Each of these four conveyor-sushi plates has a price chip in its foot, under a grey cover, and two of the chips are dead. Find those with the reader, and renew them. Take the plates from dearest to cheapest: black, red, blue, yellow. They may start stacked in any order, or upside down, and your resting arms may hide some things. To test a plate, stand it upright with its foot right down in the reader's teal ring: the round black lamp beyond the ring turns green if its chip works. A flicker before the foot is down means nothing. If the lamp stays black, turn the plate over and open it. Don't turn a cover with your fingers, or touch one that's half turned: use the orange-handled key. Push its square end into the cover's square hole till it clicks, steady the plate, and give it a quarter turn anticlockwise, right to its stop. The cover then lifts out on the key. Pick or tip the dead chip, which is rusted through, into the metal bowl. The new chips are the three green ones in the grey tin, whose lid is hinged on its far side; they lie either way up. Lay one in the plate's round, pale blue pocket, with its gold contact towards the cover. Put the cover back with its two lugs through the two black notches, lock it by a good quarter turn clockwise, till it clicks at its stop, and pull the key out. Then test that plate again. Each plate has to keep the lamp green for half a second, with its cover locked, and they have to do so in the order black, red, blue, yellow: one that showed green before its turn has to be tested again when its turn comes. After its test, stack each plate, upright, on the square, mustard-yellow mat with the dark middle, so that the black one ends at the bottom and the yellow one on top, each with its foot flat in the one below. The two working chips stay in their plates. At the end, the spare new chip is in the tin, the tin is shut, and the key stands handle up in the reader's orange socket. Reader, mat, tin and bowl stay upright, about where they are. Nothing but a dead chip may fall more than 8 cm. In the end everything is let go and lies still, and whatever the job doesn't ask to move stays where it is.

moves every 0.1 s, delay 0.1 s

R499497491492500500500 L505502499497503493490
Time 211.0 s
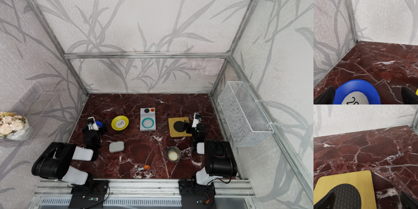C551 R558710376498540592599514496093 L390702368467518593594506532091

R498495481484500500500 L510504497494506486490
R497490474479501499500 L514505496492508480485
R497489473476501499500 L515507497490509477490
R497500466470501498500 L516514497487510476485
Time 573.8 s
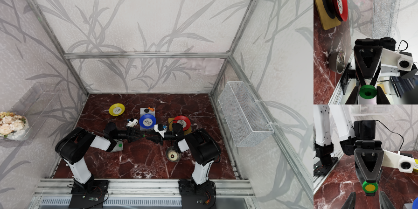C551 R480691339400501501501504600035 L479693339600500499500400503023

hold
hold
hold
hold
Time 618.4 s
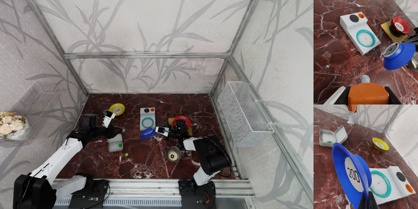C551 R493702354410525535520454586003 L443691350571557542569458441045

R502501484526487500497 L546503493506524481490
R502501484527487500497 L544503493506524481490
R502502484525487499497 L543502492506523482490
R501502486519490500497 L533500491505518486490
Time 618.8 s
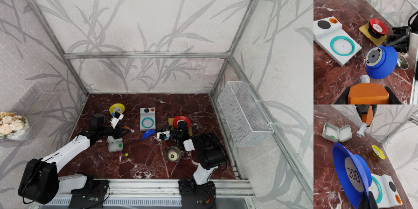C551 R493702352407518531511432572003 L456694349586543528548452427045

R502502485517490500497 L528499491505516488490
R502504485515491500497 L524500491504515489490
R503505485513491499497 L523504490502514490490
R503506486509493500497 L517505490501512492490
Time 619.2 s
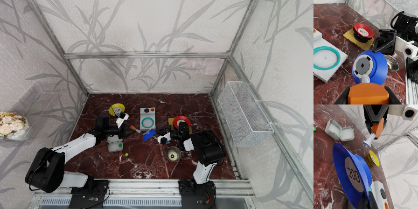C551 R493701351405513527505418557003 L465693349593533517532451419045

R503506485512492499497 L510502491500508494490
R504509484515490499497 L505502492500506496490
R504509483519489498497 L503504492499504497490
R504509482522488498497 L503506491498504498490
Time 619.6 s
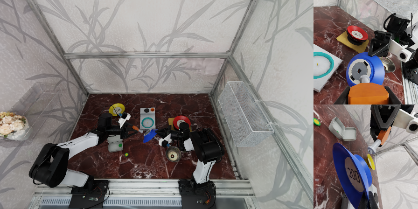C551 R494702350403511524500410544003 L466692349594529515528453417045

R504508482523488498497 L502507491497504499490
R504508482524488498497 L502508492497503499490
R505508482524488498497 L501506494497502500490
R505508482524487498497 L500504496
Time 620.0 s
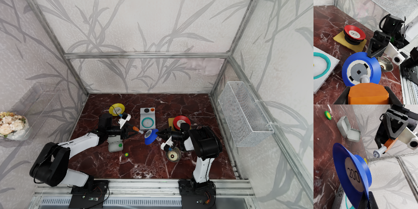C551 R495703347402509517495402519003 L467693347595529512525451417045

R504507484516490499497
R502506487508493500497
R501506490501495500497
R501506491498496500497
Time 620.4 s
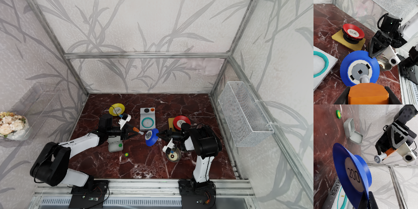C551 R495704345401507512493400502003 L467693346595528511525450417045

R501505492497497500497
R502505492496497500497
R502505493495498500497
R502505495495499500497
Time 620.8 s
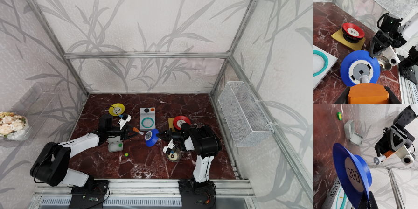C551 R495703344401507510493400501003 L467694346595529511525449417045

R501505496496499499497
R501504497496500499497
R500503498
hold
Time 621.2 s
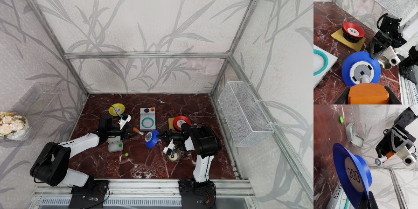C551 R496705343401508509493400504003 L467694346595529511525449418045

L500499502
R500498501
R500498501
R500498501
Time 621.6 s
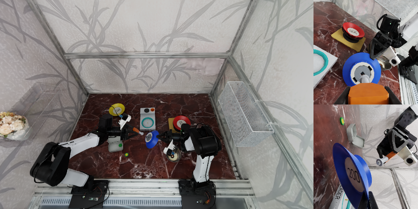C551 R496705343401508509492400506003 L467694346595529511525450417045

R500497501
R500497501
R500498501
hold
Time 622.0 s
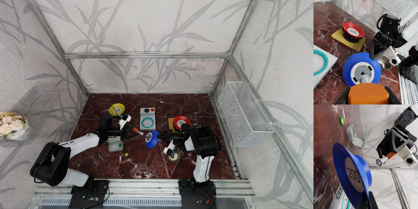C551 R496705343401508509493400505003 L467694346595529511525450417045

hold
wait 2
L502501501506505499490
L503503500511511499490
L504504499515516499490
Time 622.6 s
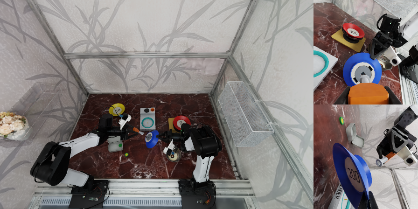C551 R496705343401508509492400505003 L467694347595529509522453415045

L504503496517519499490
L503503494517520498490
L502505492517520498490
L501508491516521498490
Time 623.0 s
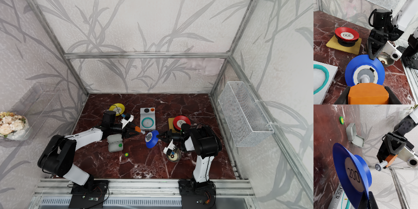C551 R496705343401508509492400505003 L470695349596528498506471404045

L500508490515521499490
L499508489515521499490
L498509487514521498490
L498510485513521498490
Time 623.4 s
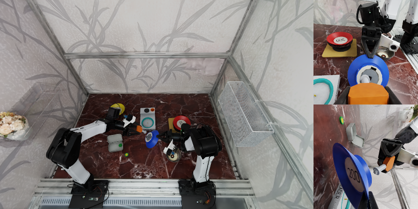C551 R496705343401508509492400505003 L472696350594530485487492401045

L498510483512521498490
L498508482511521498490
L499507480510521498490
L500507480505516499490
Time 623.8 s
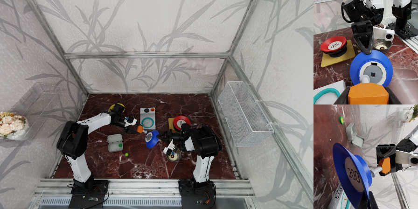C551 R496705343401508510492400505003 L472698352590534473468512406045

L500508478501511499490
L500507479497507500490
L501507484495504501490
L502509487493502502490
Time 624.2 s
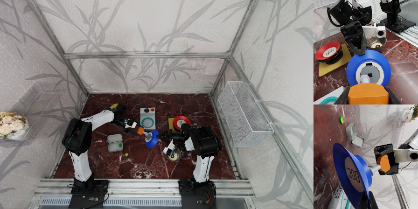C551 R496705343401508510492400505003 L473699349588534468459521411045

L502509489492501502490
L501508490491500502490
L500508490491500502490
L499508490491500502490
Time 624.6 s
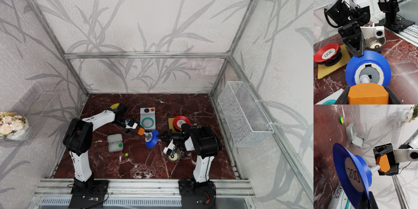C551 R496705343401508510492400505003 L474699349588534467458522412045

L498508490490500502490
L498507490490500502490
L498507489490500502490
L498505490491500502490
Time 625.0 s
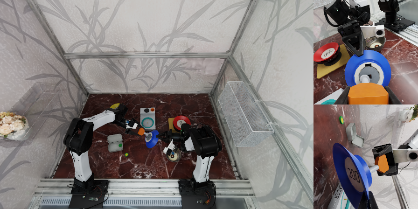C551 R496705343401508510492400505003 L474701348588534466458520411045

L498503491493500502490
L499501494495500501490
L500500496497500500490
hold
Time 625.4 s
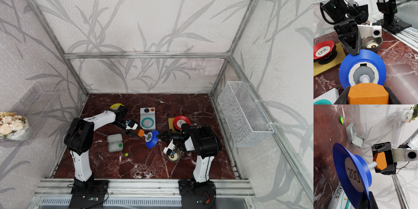C551 R496705343401508510492400505003 L474702346587534464458513410045

hold
hold
hold
hold
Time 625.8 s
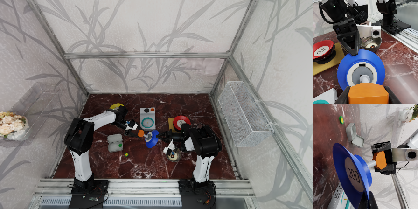C551 R496705343401508510492400505003 L474702346587534464458513410045

hold
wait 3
L501500501
L502501502
L503501502
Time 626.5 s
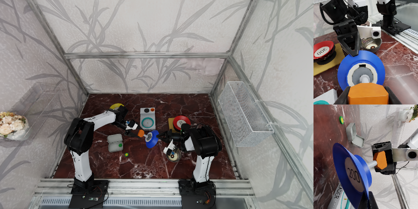C551 R496705343401508510492400505003 L474701346587533464458513410045

L503502503
L502502503
L502501503
L501500502
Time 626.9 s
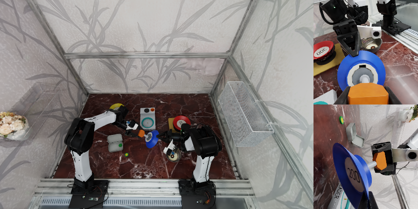C551 R496705343401508510492400505003 L475702346587533464458513410045

L501500502
L501500502
hold
hold
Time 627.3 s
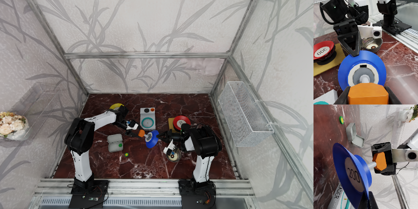C551 R496705343401508510492400505003 L475702346587533464458513410045

hold
L499500501501499500490
L498500502
L499500502
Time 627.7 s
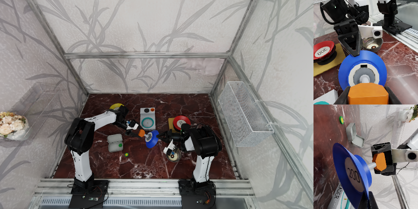C551 R496705343401508510492400505003 L475702347587533464458514410045

L499501502
hold
L498501501
L498501501
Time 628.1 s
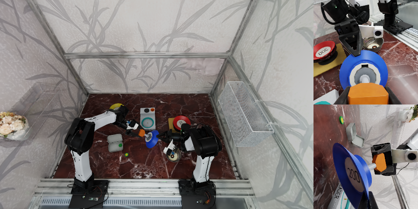C551 R496705343401508510492400505003 L475702347587533465458514410045

hold
L500501499
L501501498
L501501498
L501502498
L501501498
L501501498
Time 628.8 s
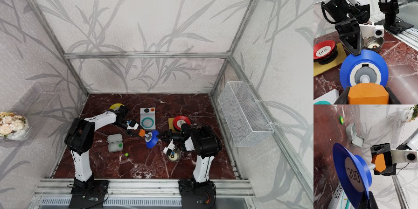C551 R496705343401508510492400505003 L475703347588533465459514410045

L501500498
L501500498
L501500498
L500500498
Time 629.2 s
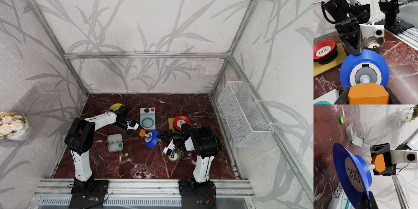C551 R496705343401508510492400505003 L476703347588533465459514410045

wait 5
L501499499
L501500499
L502500499
L502500500
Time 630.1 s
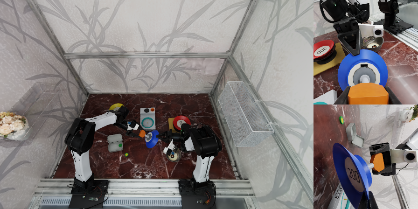C551 R496705343401508510492400505003 L476704346587533465459513410045

L503501500
L504501500
L504501500
L503500500
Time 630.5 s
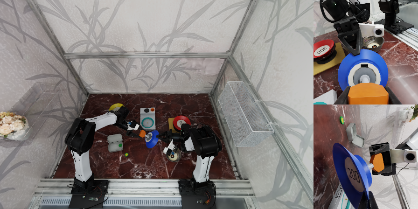C551 R496705343401508510492400505003 L476704346588533465459513410045

hold
hold
hold
hold
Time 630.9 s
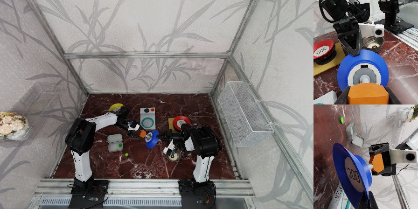C551 R496705343401508510492400505003 L477704346588533465459513410045

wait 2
L501500500
hold
L502501500
L502502500
L502502500
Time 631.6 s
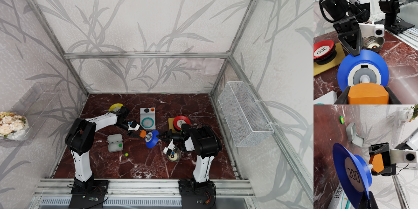C551 R496705343401508510492400505003 L477704346588533465459514410045

L501502499
L501502499
hold
hold
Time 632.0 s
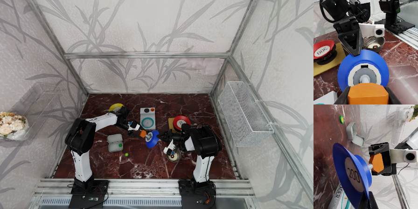C551 R496705343401508510492400505003 L477704347588533465459514410045

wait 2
L500500499499500500490
L499500499
L499500500493493500490
L499500499487488501490
L500499500483483501490
R500499503 L501499504480481502490
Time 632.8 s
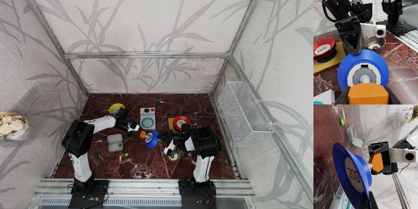C551 R496705342401508508493400506003 L477704345590531471467508406045

R500499505 L502499507478479502490
R500499505 L502499509477479502490
R500499505 L502499509477478502490
R500499505 L502499509477478502490
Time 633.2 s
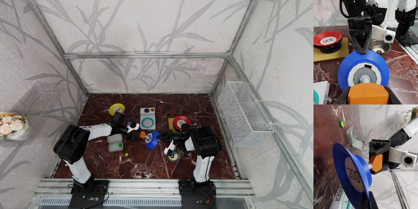C551 R496705342401508507493400506003 L476704344594528483485489402045

R500499504 L501499508477478502490
R500499503 L501499507476478502490
R500499503 L501499507477478501490
R500499502 L501500506477478501490
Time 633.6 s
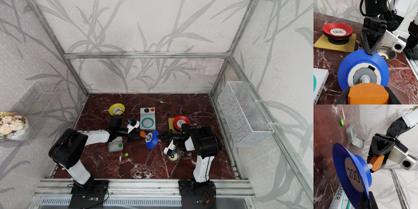C551 R496705343401508509493400505003 L476704345596529499509467406045

L501500506477479501490
L500500505477479501490
L500500504478479501490
L500500503478479501490
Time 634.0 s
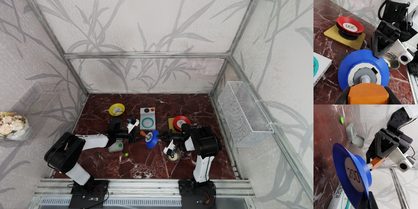C551 R496705343401508510492400505003 L477704345594532511526452416045

L500501504478479500490
L500501504478479500490
L500502503478479500490
L499502503478479501490
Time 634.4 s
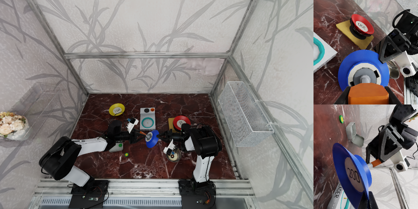C551 R496705344401508510492400504003 L477704346589537525544436437045

R500500498 L499502503482483501490
R500500498 L499502502485487500490
R500500498 L499502502488490500490
R500501498 L499502502490492500490
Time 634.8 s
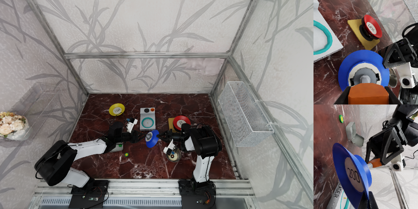C551 R496705344401508510492400504003 L477704346586541532552429451045

L499502502491493501490
L499502502492493501490
L499502502492493501490
L499502502492493501490
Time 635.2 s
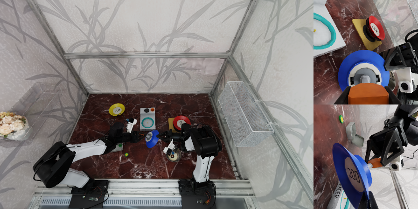C551 R496705343401508510493400504003 L477704345583543535555427459045

L499502503492493501490
L499502503491493501490
L499502503491493501490
L499502503492493501490
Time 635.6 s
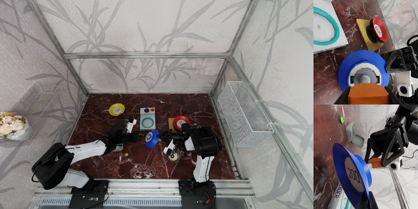C551 R496705343401508510492400505003 L477704345581545537557424468045

L499502503492493502490
L499502503492493502490
L499502503492493502490
L499502503492493502490
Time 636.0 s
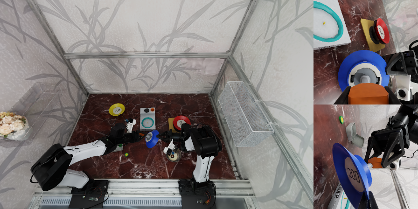C551 R496705343401508510492400505003 L477704345578548539559423476045

L499502503492493501490
L499502503491492501490
L500500500500500500490
L500500500500500500490
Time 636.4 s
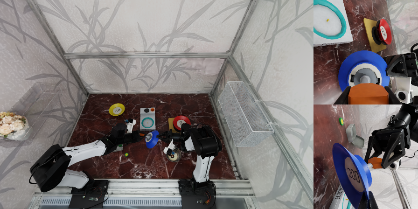C551 R496705343401508509493401507003 L477704345577550540561423480045

hold
hold
L500500502501502500490
L500501503502503500490
L501501504503505501490
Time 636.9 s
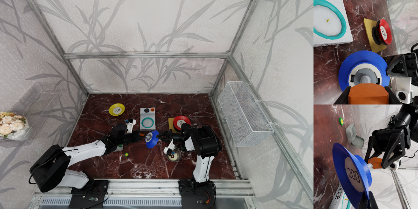C551 R496705343401508509493400505003 L477704345577550540561424478045

L501502505504506501490
L502502504503506501490
L502503503502504500490
L501502503501503500490
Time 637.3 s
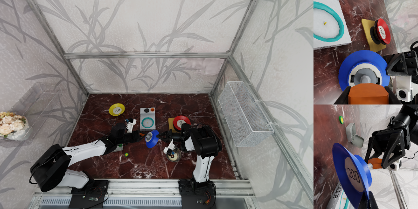C551 R496705343401508509493400503003 L477704345578549539560425474045

L499502505
L499502504
L499502504
L499501503
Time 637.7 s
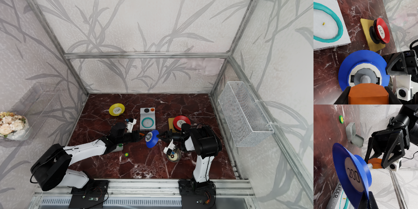C551 R496705343401508510493400503003 L477704345579548538559424472045

L499501503
L499501503
L500501504
L500502503
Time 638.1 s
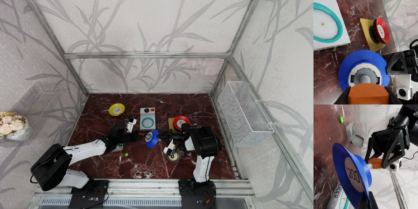C551 R496705343401508510493400503003 L477704345579548537559424472045

L500501503
L499501502
hold
hold
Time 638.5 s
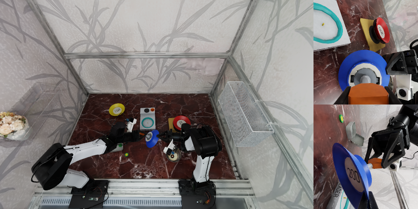C551 R496705344401508510492400504003 L477704346579548537559424472045

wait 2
L498499501
L498498502
L498498502
L498499502
L498499501
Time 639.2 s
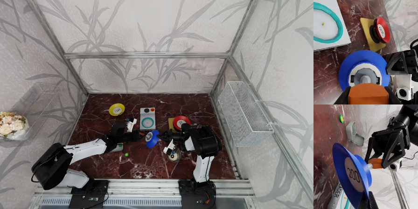C551 R496705344401508510492400504003 L477704346579549537559425472045

L498498501
L498499501
L498499501
L498499501
L498499501
L498499501
L498499501
L499499501
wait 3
L500498501
L501498501
L501498501
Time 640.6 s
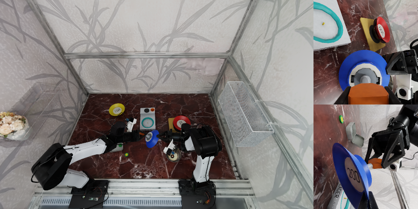C551 R496705343401508510493400504003 L476704346579549537560425472044

L501498501
L501498501
L501498501
L501498501
L501498501
L501498501
L501498501
L501498501
L501498501
L501498501
L501498501
L501498501
L501498501
L501498501
L501498501
L501498501
L501498501
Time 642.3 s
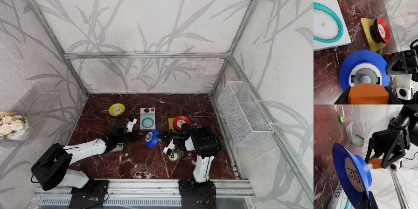C551 R496705343401508510492400504003 L476703346579549537560425473044

L501498501
L501498501
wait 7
L500498500
L499497500
L499497500
L499497500
L499497500
L499497500
L499497499
L499498499
hold
hold
hold
